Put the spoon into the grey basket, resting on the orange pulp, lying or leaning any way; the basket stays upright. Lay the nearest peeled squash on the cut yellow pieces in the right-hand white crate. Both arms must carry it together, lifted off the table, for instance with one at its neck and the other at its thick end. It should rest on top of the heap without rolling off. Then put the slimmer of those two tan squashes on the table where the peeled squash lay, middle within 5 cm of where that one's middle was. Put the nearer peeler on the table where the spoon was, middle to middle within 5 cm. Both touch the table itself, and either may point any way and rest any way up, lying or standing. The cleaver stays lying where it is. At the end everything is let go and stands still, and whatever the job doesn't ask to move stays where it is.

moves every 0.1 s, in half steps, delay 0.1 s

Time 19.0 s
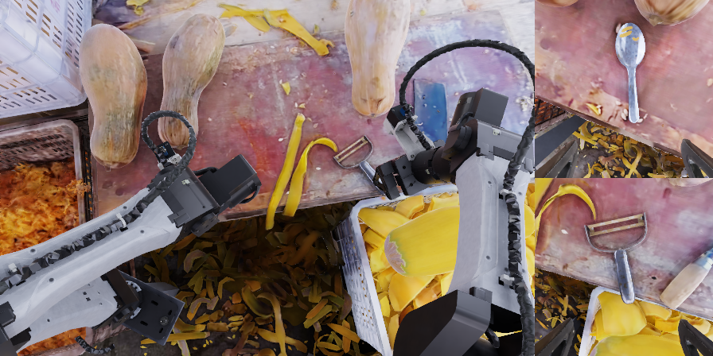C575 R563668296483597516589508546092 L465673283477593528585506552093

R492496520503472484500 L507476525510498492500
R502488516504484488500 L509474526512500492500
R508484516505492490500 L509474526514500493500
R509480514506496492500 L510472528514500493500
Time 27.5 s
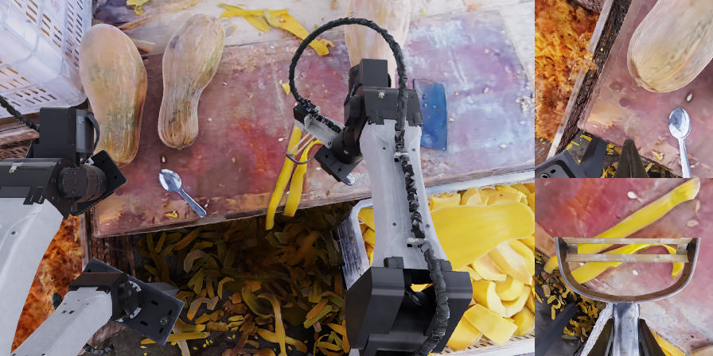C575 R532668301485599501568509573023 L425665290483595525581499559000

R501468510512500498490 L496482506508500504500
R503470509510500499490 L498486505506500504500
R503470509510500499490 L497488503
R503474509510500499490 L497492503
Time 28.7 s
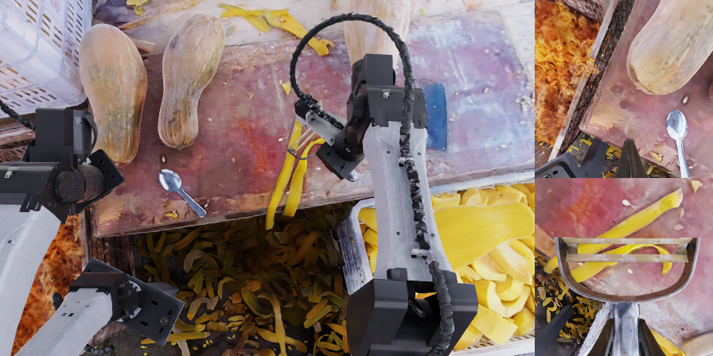C575 R533664302486599506568505573023 L425663290481594528581499559000

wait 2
L523502500499498498538
L545504501497494497538
L578508498496488495524
L595512494494480494500
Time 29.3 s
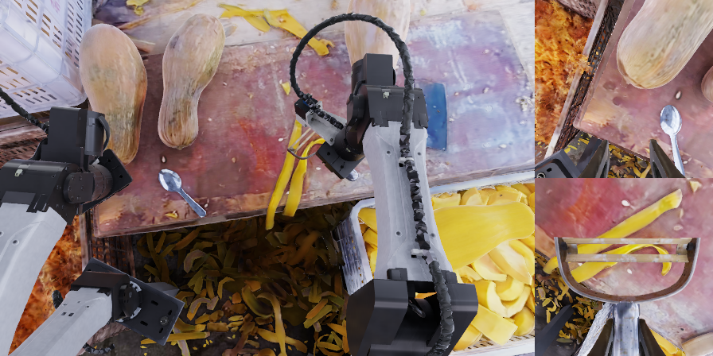C575 R533664302486599506568505573023 L430663291482594528582498557038

L614516480491472493500
L620518474491464493500
L607518468492462494500
L592516465492460494500
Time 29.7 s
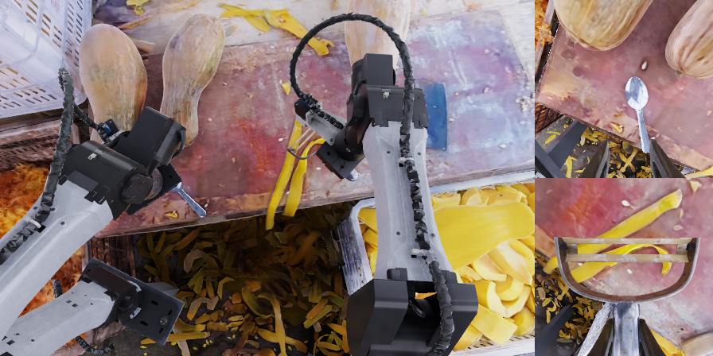C575 R533664302486599506568505573023 L452665289486596524581497559038

L559512468495464498500
L539510473496470499500
L514510480494478502500
L499510485494484502500
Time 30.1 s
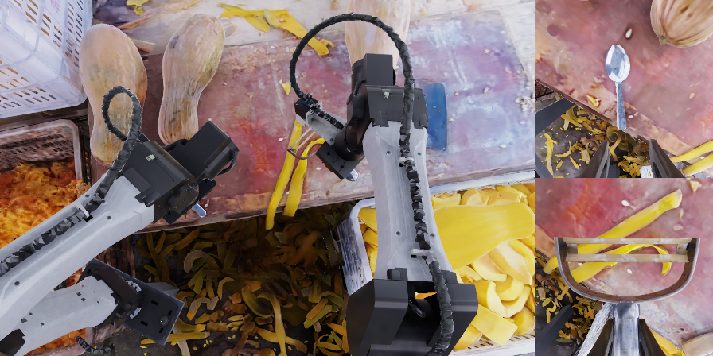C575 R533664302486599506568505573023 L464666286486597521573495568038

L492508488495490504500
L490508489493494505500
L490508489493496505500
L490508489493498505500
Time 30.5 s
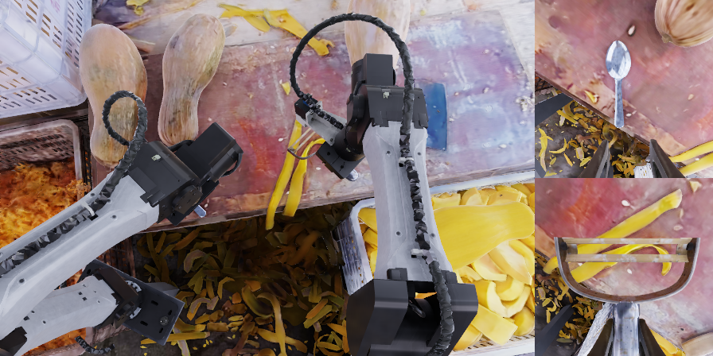C575 R533664302486599506568505573023 L465666286486597521570495572038

L492508490495498504500
L493506492
L495506493
L496504495
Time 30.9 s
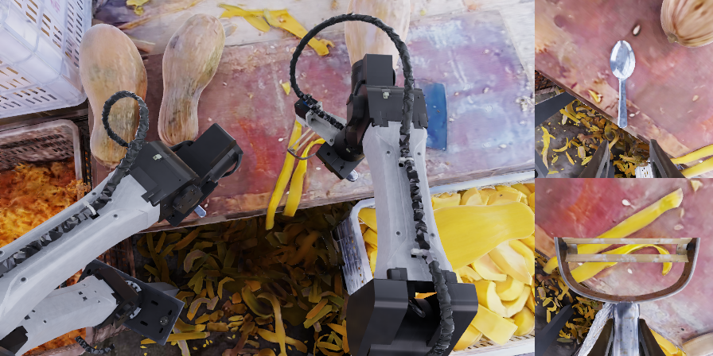C575 R533664302486599506568505573023 L464666285484597519569497572038

L497504497
L499504496
L499504496
L499504496
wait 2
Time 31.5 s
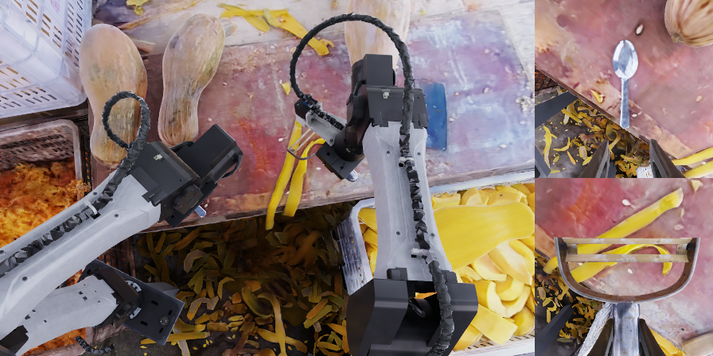C575 R533665302486599506568505573023 L463667285483597519569498572038

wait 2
L501510502
L501518502
L501536504
L505548507
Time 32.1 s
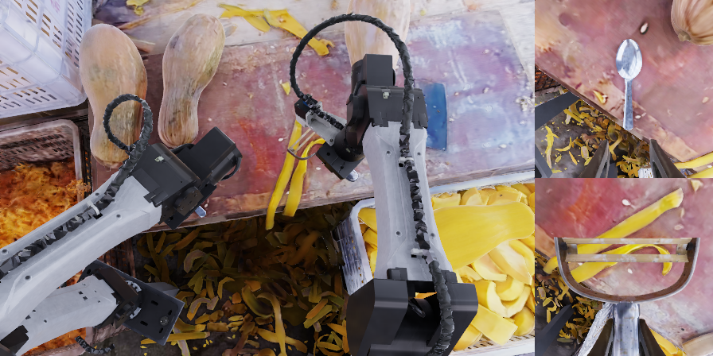C575 R533665302486599506568505573023 L462669284482597517569500572038

L505558513
L507562519504500494500
L507560525506500494500
L506560528506502494500
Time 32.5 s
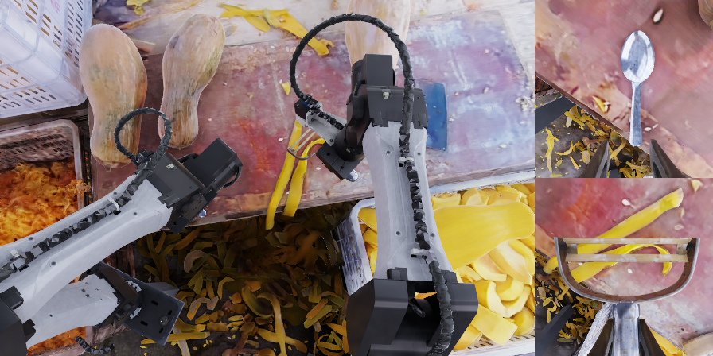C575 R533665302486599506568505573023 L461678282480597515569502572038

L504554530506502494500
L504548530508502493500
L508536529507502491500
L509526526507502491500
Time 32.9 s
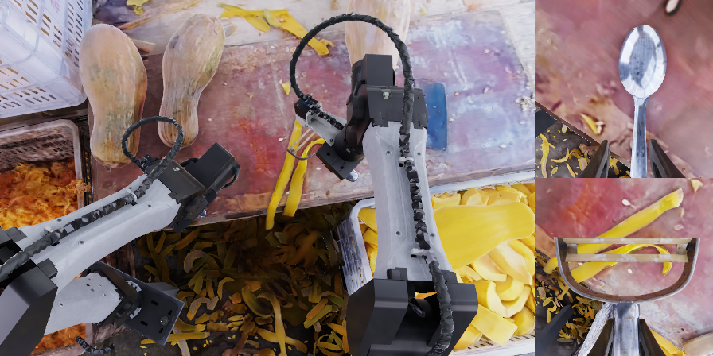C575 R533665302486599506568505573023 L460688284480597515569502573038

L511512524506502494500
L509506518504502494500
L507502513
L504500511
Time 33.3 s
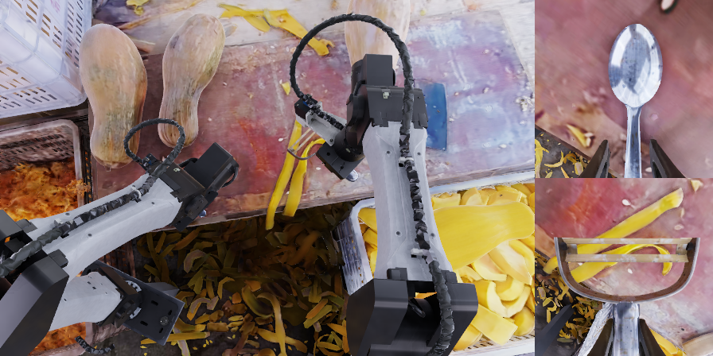C575 R533665302486599506568505573023 L460690285482597517569500572038

L504500511
L504500511
L504500511
L504500511
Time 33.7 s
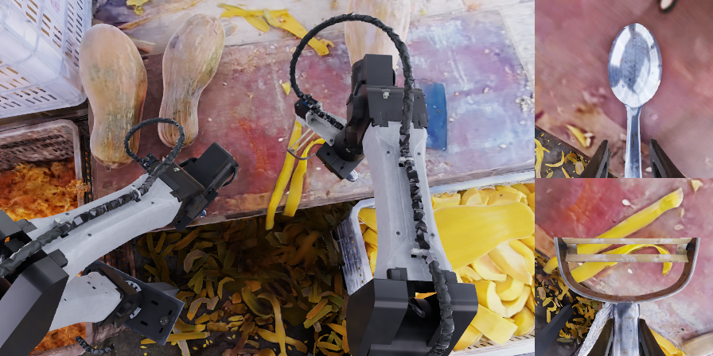C575 R533665302486599506568505573023 L460690285482597517569500572038

L504500511
L504500511
L504500511
L504500511
L504500511
R496500499 L504500511503500497462
R492498501501498502490 L504500511503500497462
R489498500 L506500511503500497485
R489498500 L502500506502500499488
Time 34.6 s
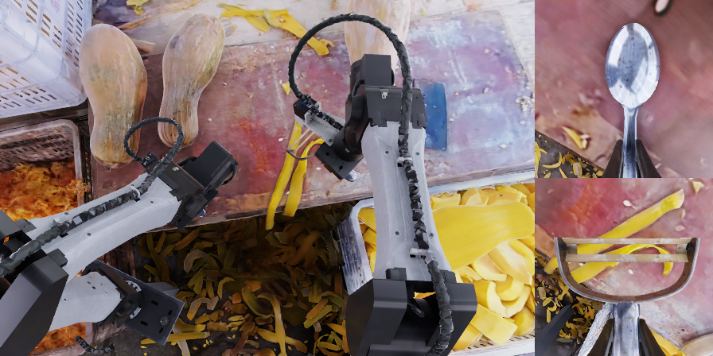C575 R532665302486599506568505573023 L461690286483597518569499572013

R487498500500498500490 L501500504502500499488
R487496500 L501500504502500499488
R480494499503496501490 L501494502
R478492499 L498488501
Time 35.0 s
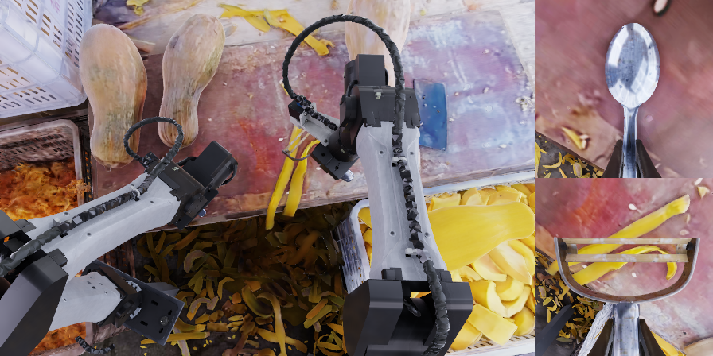C575 R530665301486599505566505575023 L461690286483597518569499572013

R465490498503494501490 L498464501
R453484500504492501490 L498440501
R435478498506490500490 L497396499
R425476497506488500490 L496364495
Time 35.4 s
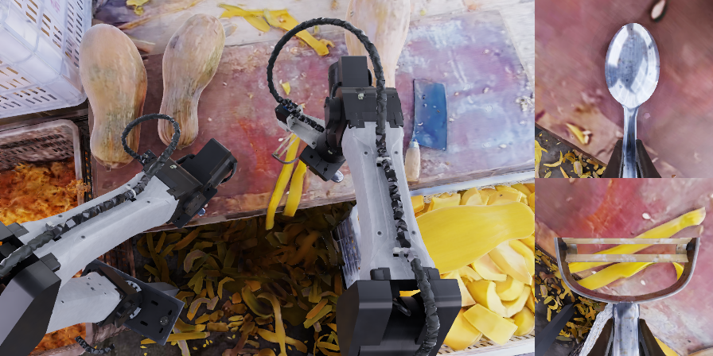C575 R524665301486599504563506578023 L461686287484597518569498572013

R416470496509488501490 L485340486
R409466496511486500490 L472332474494502506490
R408462499511486500490 L422360466489508510490
R405456502513486500490 L378390461487516511490
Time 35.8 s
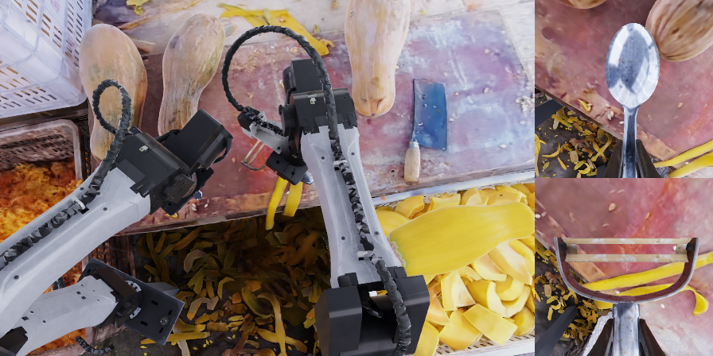C575 R509665298485599502554506584023 L462662291488596524569490572013

R406452504513486502490 L337438459486524514490
R407460501511486500490 L333466462487534511490
R408472497506488500490 L346490466490544508490
R408482497503488497490 L358508466489550506490
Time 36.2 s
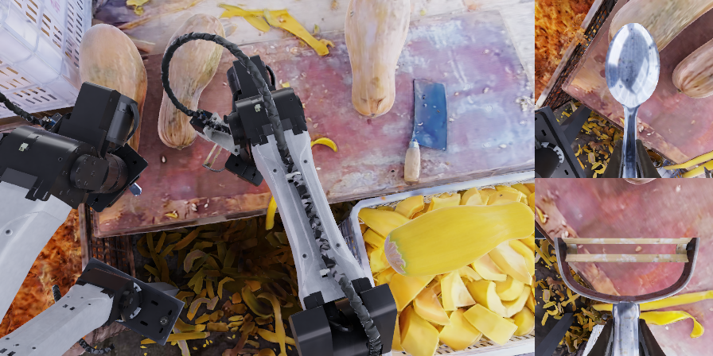C575 R491659298483598507545501590023 L436651288485596522569494573013

R409486496503488497490 L372522467493556505490
R409484494503486497490 L378526474499560503490
R414484492503488497490 L382538474503562503490
R419484493503488497490 L381544475508564504490
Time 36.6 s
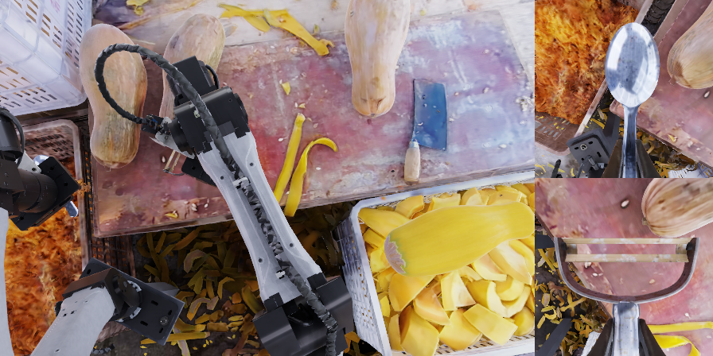C575 R474657297483598508535499594023 L411656280486598516576500565013

R432496493501490496490 L382560472508564504490
R444508492499492496490 L380566473510562505490
R463530492498496494490 L378568474512562509490
R478546491495498493490 L374566473515560512490
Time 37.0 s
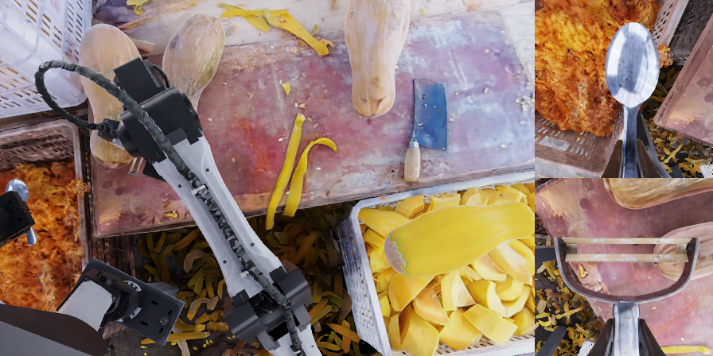C575 R460657297481598509527496596023 L391668269493599516585498552013

R490554497 L374574475515556514490
R490546512 L374582475514552514490
R492542518510502503490 L390600490514544516490
R488520526516502509490 L399610502515538518490
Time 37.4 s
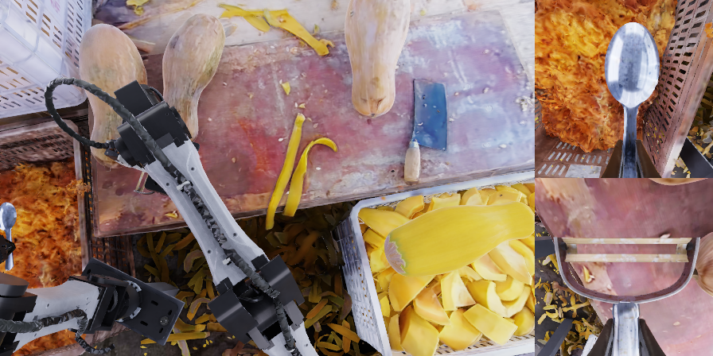C575 R459671293489599499525504597023 L374685260500598518593493535013

R483506529521502512490 L425624516514528521490
R478500533522502513490 L447636523513518519490
R478500533521502512490 L463632528512512517490
R481504530519502510490 L466620529512506517490
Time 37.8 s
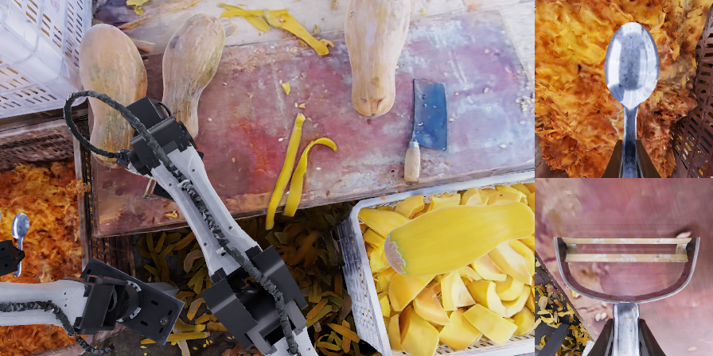C575 R459682293488599500525503597023 L367708258501598519597494524013

R484498527516502509490 L461590529511504519490
R487494524513502508490 L461568529510504517490
R489486523513502508490 L467544527512502515490
R492488520513502506490 L475536526510502511490
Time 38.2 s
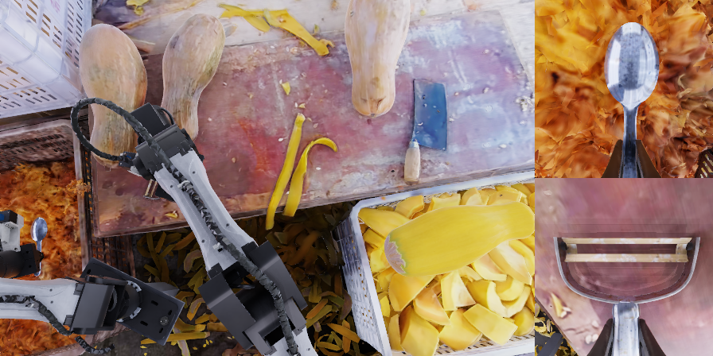C575 R458687294487599502525501597023 L365725259498598520597497523013

R493486517510502505490 L479516524510502509490
R493476517510504505490 L481504524509502507490
R495474515508502504490 L485496522508502506490
R496476512508502504490 L489494523510502503490
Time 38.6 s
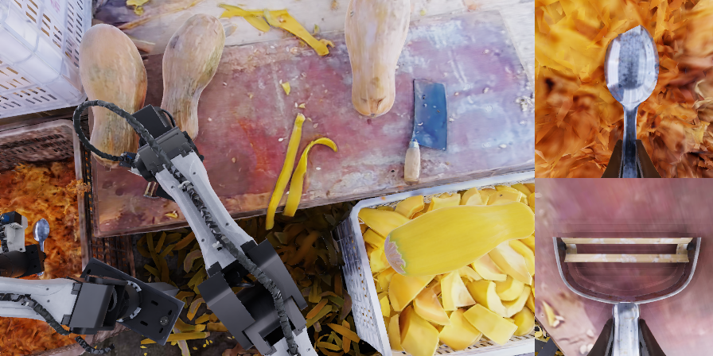C575 R457688295486599504525500597023 L364729259495598521597500523013

R496476512508502504490 L493494522509502501490
R496476512508502504490 L495494521508502499490
R498476511508502504490 L496496518506502500490
R497476510507502502490 L498498513
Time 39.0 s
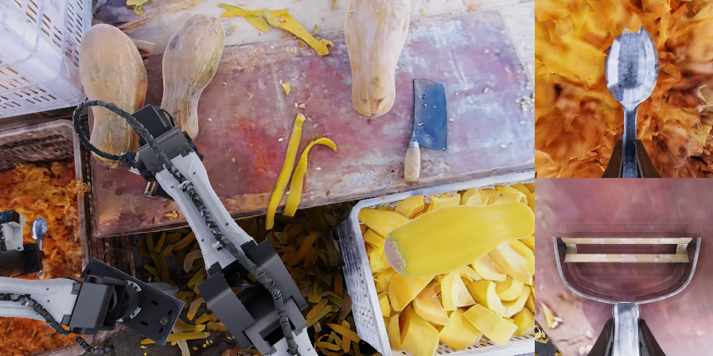C575 R457688295485599505526499597023 L362728261494597523597501522013

R498478507505502502490 L505500507
R499484504
R499490503
hold
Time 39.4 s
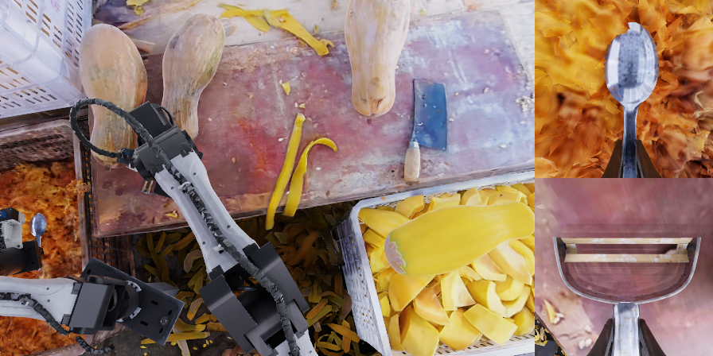C575 R457685296485599507526497596023 L362728262494597525598500521013

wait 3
R502506499 L502504499503500501490
R502510499498500501490 L500506500505500502490
R504518499496502501490 L502510499511500502490
R508524497494502500490 L502514499518500504490
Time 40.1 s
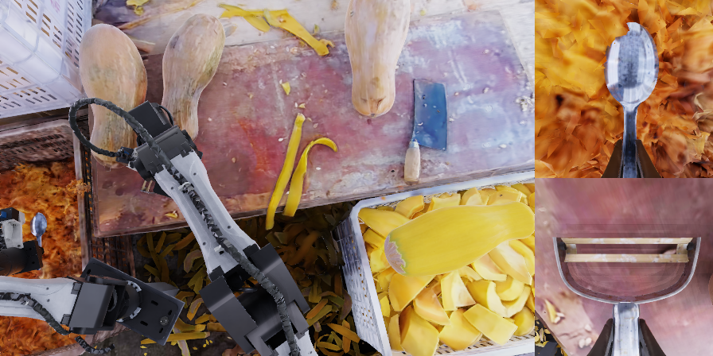C575 R457685296484598508527497596023 L363729263495596526598500522013

R508528497492502501490 L501516497521500505490
R507532495490502501490 L499514496522500507490
R507534495490502501490 L494508500518502508490
R507536495490502501490 L494504500513504508490
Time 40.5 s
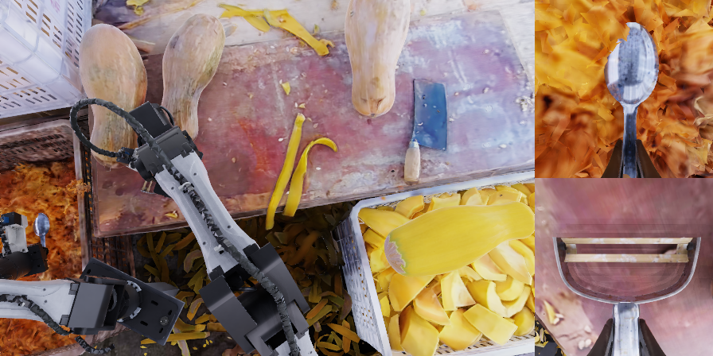C575 R457685296484598507527497596023 L363731263494594534597498523013

R506536494490502501490 L494504500508504506490
R504536492490500501490 L494504500506504506490
R503536490490500501490 L496504499504502505490
R504534492490500501490 L494504500502502506490
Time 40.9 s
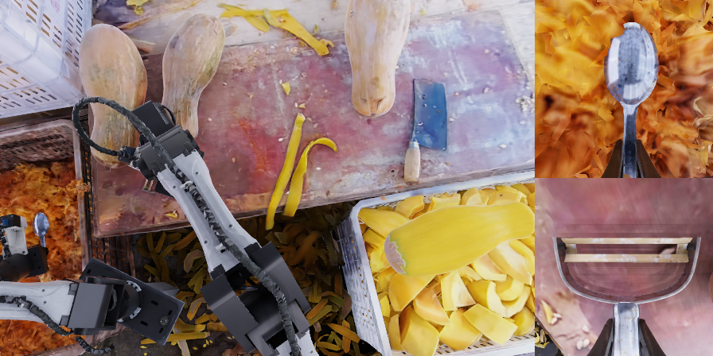C575 R457685297484598507527497596023 L363731263494592538597498523013

R504534492489500500490 L496504499502502506490
R506532492491500499490 L496504499502502506490
R504530492493500498490 L495502498
R502518495 L495502498
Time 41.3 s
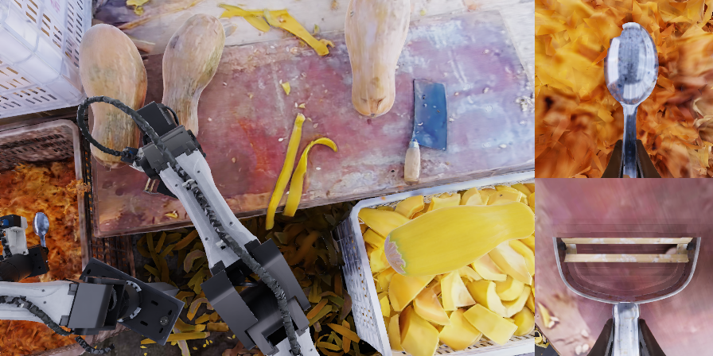C575 R457688296483598505528500596023 L364731263493592539597498522013

R499508498 L495502498
R501508497 L495502498
R501508497 L495502498
R501508497 L495502498
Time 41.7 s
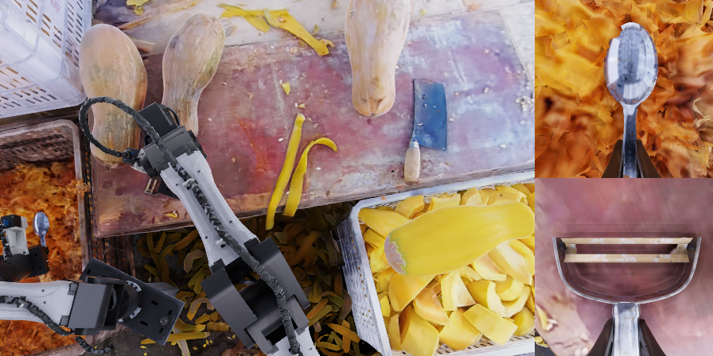C575 R458689296483598504528501596023 L364731263493592539598498522013

R501508497 L495502498
R501506497 L495502498
R501506497 L495502498
R501506497 L495502498
R501506497 L495502498
R501506497 L495502498
R501506497497500499533 L495502498499500503540
R501506497497500499533 L494502496499500503540
R502506499499500498528 L487502494498500505540
R504506505 L461502491493498515540
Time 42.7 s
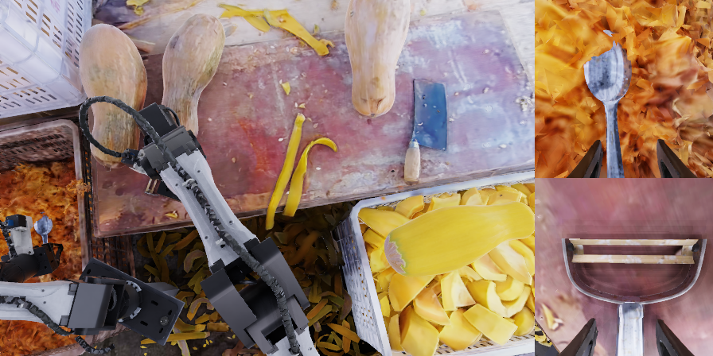C575 R457689295482598502527503596054 L368731264499590543598492521053

R504506505 L455502488491498516537
R504506505 L440504485487498524519
R504508505 L424508483485496529500
R504508505 L424510483485496529500
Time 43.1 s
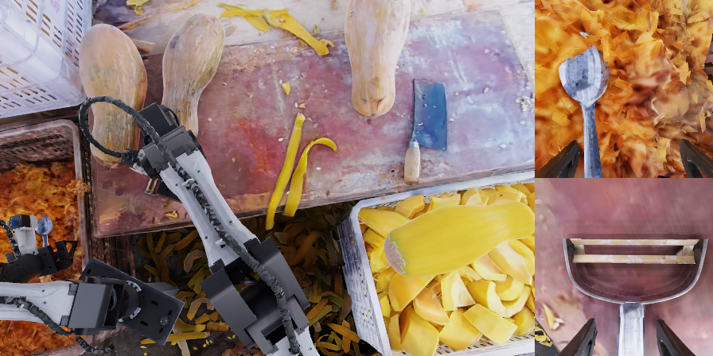C575 R457689295482598502527503596054 L373730265504589546597485519091

R504508505 L423510481485496529500
R504508505 L423510481483496529500
R504508505 L424508483483496529500
R504508505 L424506483483496529500
R504498505 L423500481483496529500
R504490505 L423494481485496529500
R506470504 L424470483483496529500
R506452504 L426448484483496529500
R515420499 L427402486483496529500
R523392492 L432364488487494528500
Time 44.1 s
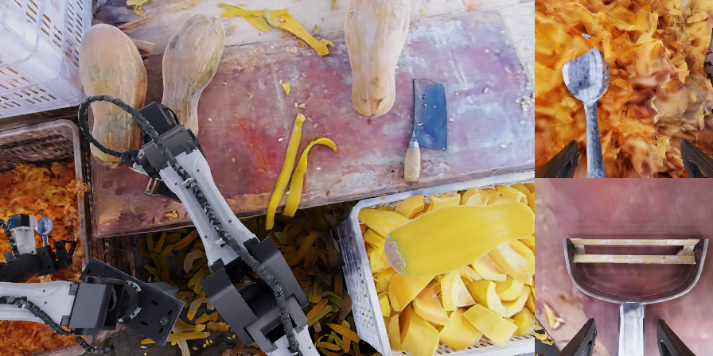C575 R457688295483598501527504596055 L370728265501590544598489519092

R556374484506506500500 L464334494491494516500
R587354482511512500500 L504332494491494499500
R629354486514520503500 L533336499491496486500
R652370492517526505500 L543334502490496483500
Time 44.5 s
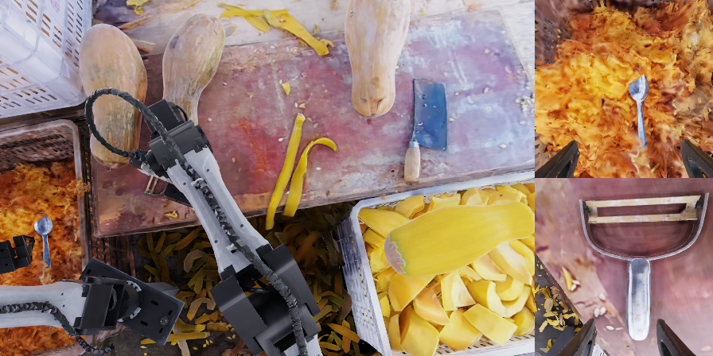C575 R466681291485599498532507595055 L360702265485589543598506520092

R664398496516528503500 L567342521491500482500
R661418498516528503500 L589350534491502482500
R654424498516526503500 L618380558491504482500
R654422496518524502500 L630400573491504482500
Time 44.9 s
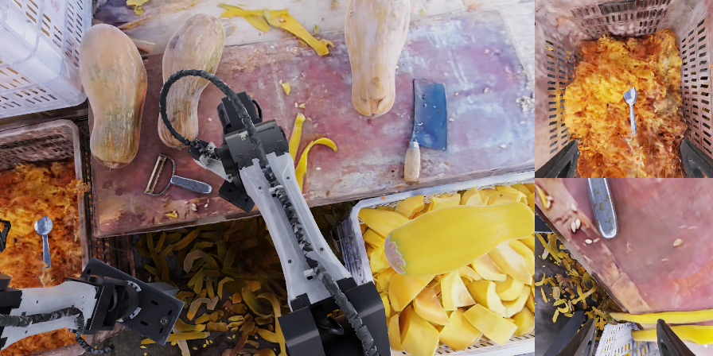C575 R494671288486599500549508587055 L365677272487589544599506516092

R654418496520524501500 L637424581490504484500
R655418494517524500500 L631436583492502488500
R647422490517522500500 L626444580494498494500
R641426486515520499500 L620446580495496498500
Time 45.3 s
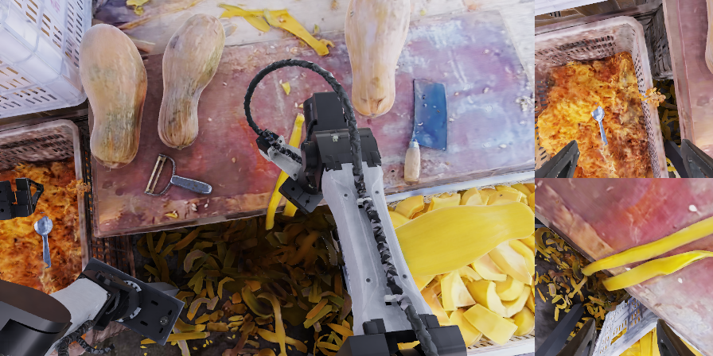C575 R521666288486599505564505576055 L387666289499590544600500503092

R615434478510514499500 L616450580496494499500
R590436478508510499500 L614454580498492501500
R550440484511502500500 L611460579499490504500
R524438491513498500500 L610464582502490506500
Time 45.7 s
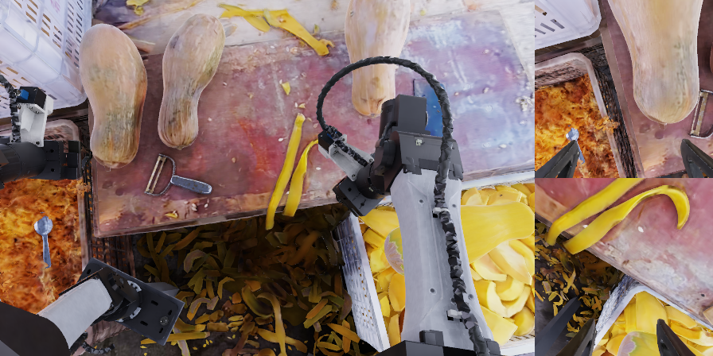C575 R542664286487599507574505567055 L411662305507591542600496492092

R508438497515496499500 L607468587503490508500
R508438499515496499500 L606470589505490507500
R509436501515498499500 L607472591508490506500
R513436502515500499500 L608472593511492507500
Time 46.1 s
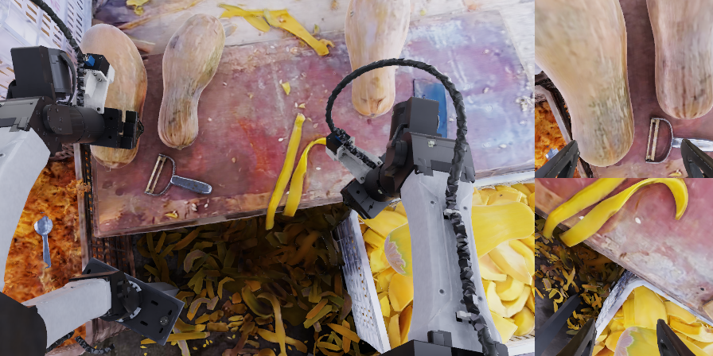C575 R544664285487599506574506567055 L434660318510592539599496484092

R509438501515500499500 L593486588511492507500
R504440501515498499500 L578496582513494506500
R500442500514498497500 L547504562513490506500
R498442501514496497500 L528502547513490506500
